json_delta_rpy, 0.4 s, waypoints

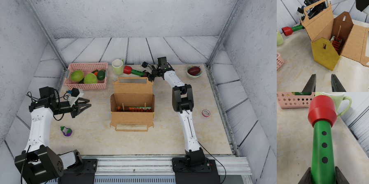R 601 -58 63, 32 80 -51, 95 -30 12, 35. L 259 232 247, 41 -80 -43, -88 -47 3, 26. Camera -140 -36 950, 55 1 -83, 0 -100 -2

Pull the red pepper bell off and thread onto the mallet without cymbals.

{"right": {"position": {"x": -19.3, "y": -6.2, "z": 54.8}, "rotation": {"roll": 4.8, "pitch": -2.2, "yaw": -0.7}, "grip": 0.00}, "left": {"position": {"x": 18.1, "y": -32.4, "z": 60.9}, "rotation": {"roll": -0.4, "pitch": 5.5, "yaw": 1.4}, "grip": 1.00}}
